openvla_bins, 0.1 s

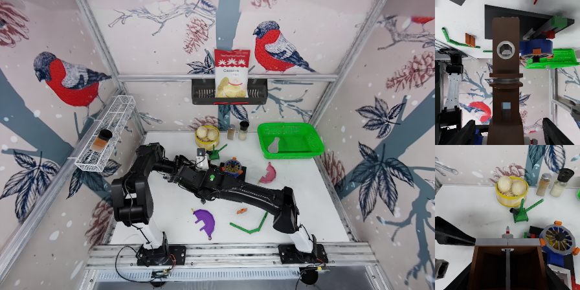R -62 97 774, -5 -32 95, 100 -4 3, 66. L -122 124 820, 90 25 35, -4 -77 64, 69. Camera 901, 1 -65 -76

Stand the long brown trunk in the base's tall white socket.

128 128 128 128 128 128 69 128 128 128 128 128 128 186
